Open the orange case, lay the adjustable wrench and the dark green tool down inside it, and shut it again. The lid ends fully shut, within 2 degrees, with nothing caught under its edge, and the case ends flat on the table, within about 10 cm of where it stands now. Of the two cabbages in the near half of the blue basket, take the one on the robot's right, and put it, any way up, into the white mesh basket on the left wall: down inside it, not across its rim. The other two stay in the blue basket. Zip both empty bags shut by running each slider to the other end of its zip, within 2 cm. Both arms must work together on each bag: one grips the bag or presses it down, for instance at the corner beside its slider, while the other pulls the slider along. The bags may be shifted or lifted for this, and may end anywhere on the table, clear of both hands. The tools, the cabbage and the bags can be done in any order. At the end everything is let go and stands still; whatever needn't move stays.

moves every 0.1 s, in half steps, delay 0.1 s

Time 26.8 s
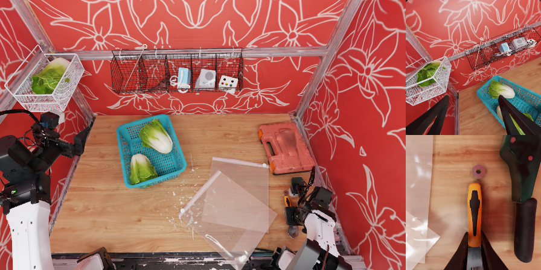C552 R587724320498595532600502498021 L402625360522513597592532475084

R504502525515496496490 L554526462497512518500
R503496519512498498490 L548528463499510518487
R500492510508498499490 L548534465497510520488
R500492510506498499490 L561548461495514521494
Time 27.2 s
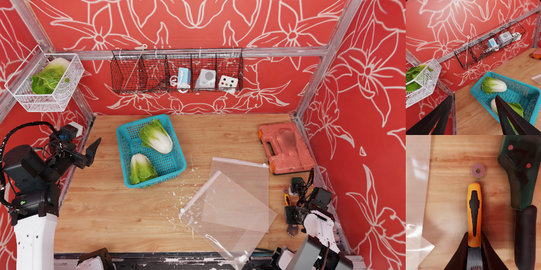C552 R588726322499593536600501499021 L412631354529517594586539467072

R500492510506498499490 L543532468496510516500
R500492510506498499490 L541532468497508518486
R500492510506498499490 L545538469497508518486
R500492510506498499490 L560550463495512521493
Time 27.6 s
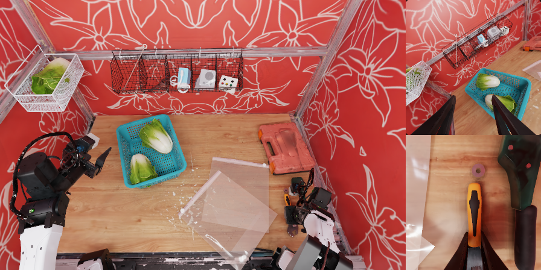C552 R588726322499593536600501499021 L421638350534522591579545459059

R500492510506498499490 L539534468498508516500
R499494508506498499490 L535532471497506518487
R499494508 L539538470497506518486
R499494506 L556550464495510521492
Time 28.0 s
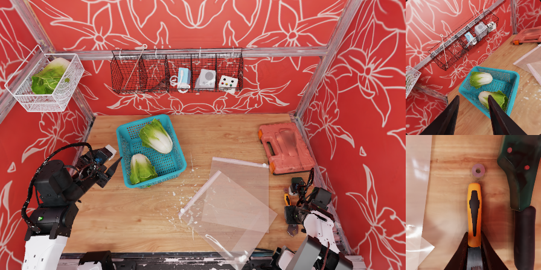C552 R588726322500593537600501499021 L430645345539528588571551452046

R499496506 L535536471498506516500
R501496504 L528532474500502516487
R502496502 L530534474499502518487
L550544467497508520493
